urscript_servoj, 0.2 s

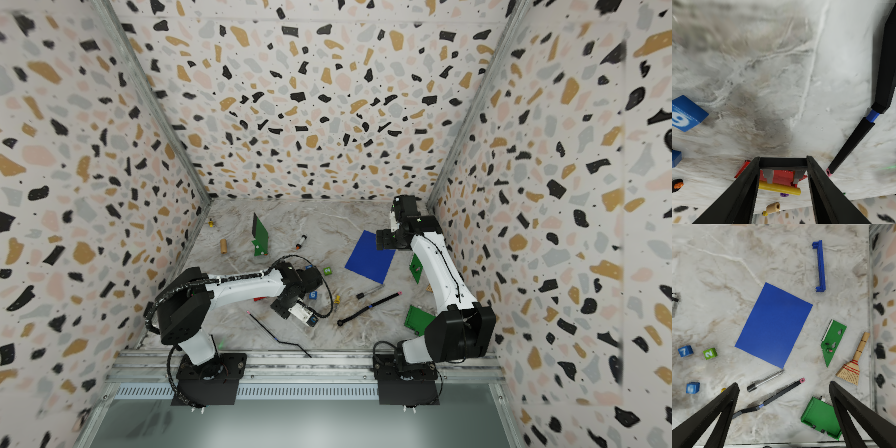R joints 7 83 82 -63 3 5, 336 -272 216, 44 0 -90, 1 -100 1, 93. L joints -58 99 64 -60 -9 67, 173 86 49, 9 15 -98, -82 56 2, 47. Camera -133 -52 872, 64 -3 -76, 0 -100 4
servoj([0.1169, 1.4460, 1.4247, -1.1037, 0.0453, 0.0898]) # right
rq_move(0) # right
servoj([-1.0059, 1.7282, 1.1238, -1.0540, -0.1540, 1.1742]) # left
rq_move(125) # left

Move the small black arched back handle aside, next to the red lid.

servoj([-0.8863, 1.6090, 1.0577, -1.0711, -0.1588, 1.2765]) # left
rq_move(246) # left
